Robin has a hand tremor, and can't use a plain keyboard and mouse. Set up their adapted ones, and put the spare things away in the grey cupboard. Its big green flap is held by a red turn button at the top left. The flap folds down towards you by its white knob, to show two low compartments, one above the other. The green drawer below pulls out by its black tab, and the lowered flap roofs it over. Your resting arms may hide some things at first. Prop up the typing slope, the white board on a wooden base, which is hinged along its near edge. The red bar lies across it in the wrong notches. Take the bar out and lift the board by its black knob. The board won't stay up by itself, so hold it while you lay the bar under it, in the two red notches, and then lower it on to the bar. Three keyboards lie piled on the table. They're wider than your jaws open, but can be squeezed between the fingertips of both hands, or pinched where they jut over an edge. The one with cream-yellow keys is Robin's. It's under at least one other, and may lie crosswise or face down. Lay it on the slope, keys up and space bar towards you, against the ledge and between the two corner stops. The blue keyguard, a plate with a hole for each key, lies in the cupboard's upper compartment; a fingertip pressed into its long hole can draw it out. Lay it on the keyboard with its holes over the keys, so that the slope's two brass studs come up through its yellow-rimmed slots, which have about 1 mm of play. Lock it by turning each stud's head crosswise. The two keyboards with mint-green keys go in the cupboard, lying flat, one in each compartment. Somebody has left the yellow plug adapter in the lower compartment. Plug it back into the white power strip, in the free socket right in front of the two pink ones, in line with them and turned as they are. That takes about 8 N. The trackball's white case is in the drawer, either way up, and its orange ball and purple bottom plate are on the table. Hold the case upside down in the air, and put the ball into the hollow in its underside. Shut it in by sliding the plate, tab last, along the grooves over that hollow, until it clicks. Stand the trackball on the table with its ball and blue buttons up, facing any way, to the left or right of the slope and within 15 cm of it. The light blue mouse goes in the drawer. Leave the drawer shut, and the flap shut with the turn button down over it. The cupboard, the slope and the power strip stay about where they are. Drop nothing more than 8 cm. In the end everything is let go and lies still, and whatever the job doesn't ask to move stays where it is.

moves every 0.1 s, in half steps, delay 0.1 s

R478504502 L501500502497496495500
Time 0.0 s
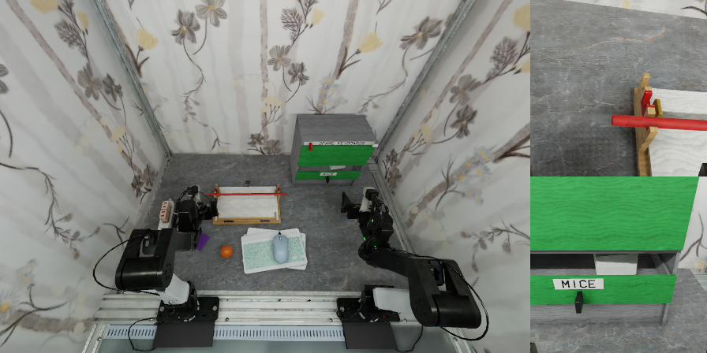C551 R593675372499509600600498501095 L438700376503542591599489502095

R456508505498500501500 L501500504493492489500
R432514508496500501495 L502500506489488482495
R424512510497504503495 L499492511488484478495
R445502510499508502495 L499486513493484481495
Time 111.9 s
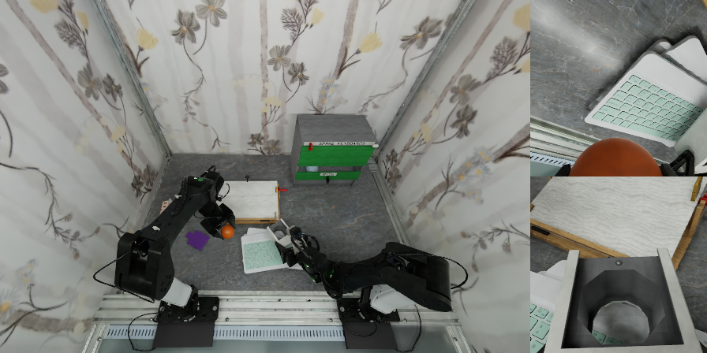C551 R520700334447539575583503556075 L471685332534593486568486572050

R389482463509460504490 L507482480467468494500
R396484467507460504490 L505484480467470494500
R394480468507458504490 L505484480470474496500
R389480469507454504490 L505488478472476495500
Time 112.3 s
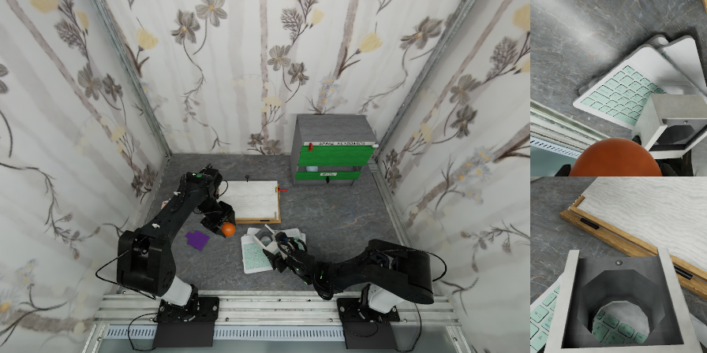C551 R508701329436539566572502569075 L471682333538591484557490581050

R395482472507458504490 L505490478474480495500
R396484476507458504490 L503494479476484496500
R400486481507460502490 L501494479481490497500
R408486489507468502490 L501498481481492497500
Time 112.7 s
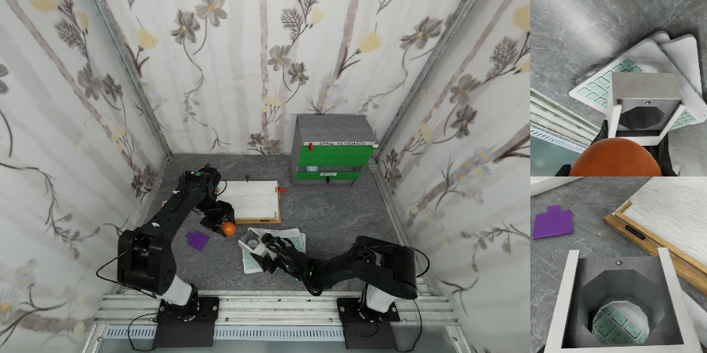C551 R495701327426539555560501580075 L472681333541590483551493586050

R420484496505476503490 L501498481483494498500
R448488497505484503490 L511510479483496498500
R466494497504490501490 L518522475483496498500
R478496495504492501490 L517522477485498498500
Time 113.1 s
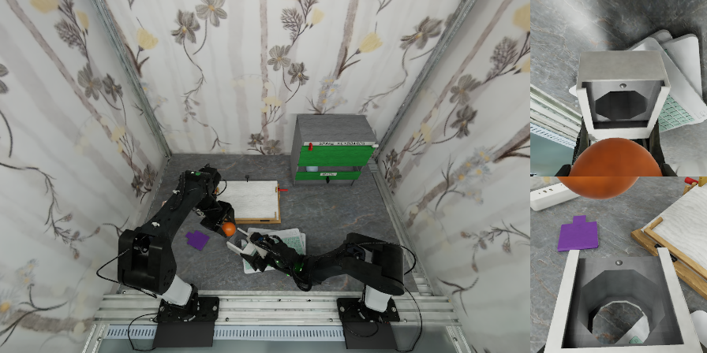C551 R486700327421538549553501585075 L472681333541589482549495587050

R479494497504492501490 L519530476487498497500
R479492497502492501490 L522530480489500499500
R479492497503492503490 L522532480491500498500
R481492499503494503490 L518524483491500498500
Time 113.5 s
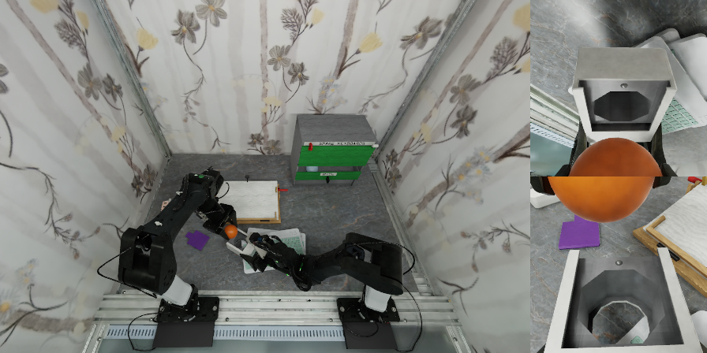C551 R486700326421539548552500586075 L474684331541589481549497587050

R487494499 L514522484491498498500
R494492500 L512522484491498498500
R496490501 L514524482491500498500
R496490501 L515526479491500498500
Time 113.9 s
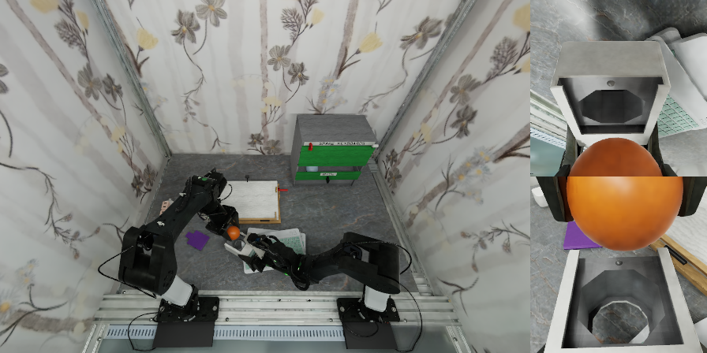C551 R484701326420539546550500587075 L476686331542589481548496588050

R496490501 L516524481491500498500
R498494501 L512520482491500498500
R498496501 L508514483491500498500
L506512484491500498500
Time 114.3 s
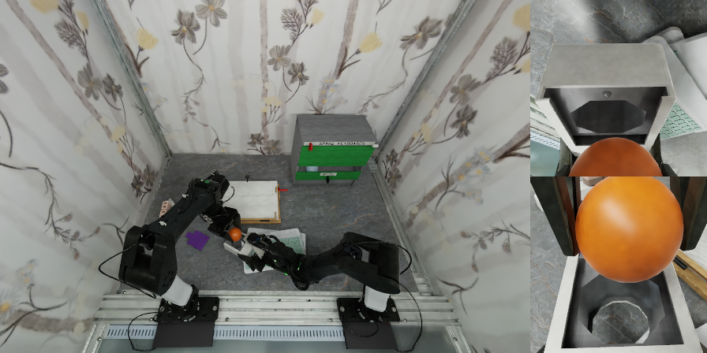C551 R484699326419537546550500587075 L477688331542589481548496588050

L505512480489500499500
L505512480490500501500
L505512478490500501500
L504508482492500500500
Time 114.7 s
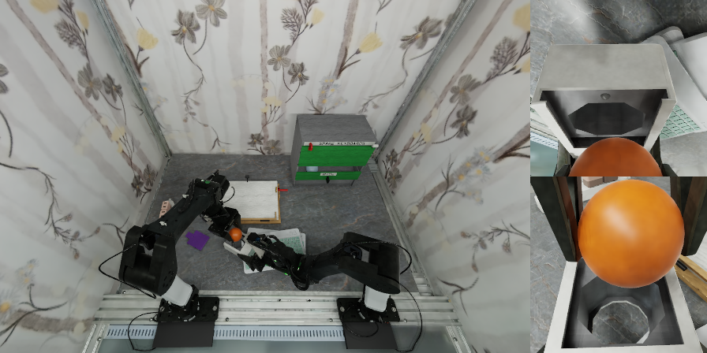C551 R484699326419537546550500587075 L478689330542589480548497588050

L501504489494500500500
L501502496
L499502496
L499500496
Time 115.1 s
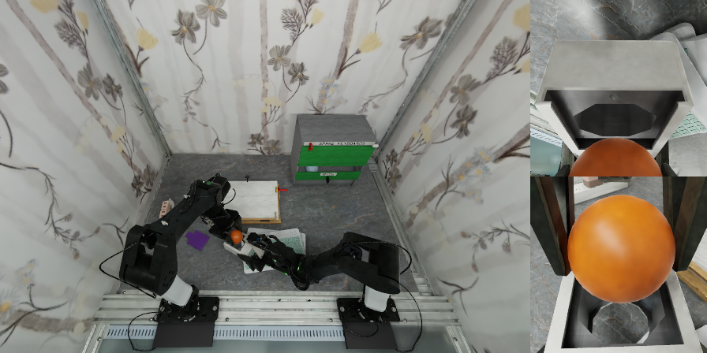C551 R484699326419537546550500587075 L478689329542588478548499588050

L499500496
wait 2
L499506496
L501512498
L503516497
